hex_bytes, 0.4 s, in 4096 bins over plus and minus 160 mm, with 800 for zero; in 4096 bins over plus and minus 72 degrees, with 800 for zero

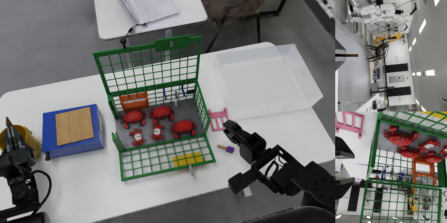R 192 714 320, -54 29 79, -20 -96 21, 29. L -487 719 309, -42 -7 91, 90 11 42, 4. Camera 863, 0 88 47, 100 0 0

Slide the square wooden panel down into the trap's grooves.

800800800800800800BB77FB7EF8068118047FBDC5
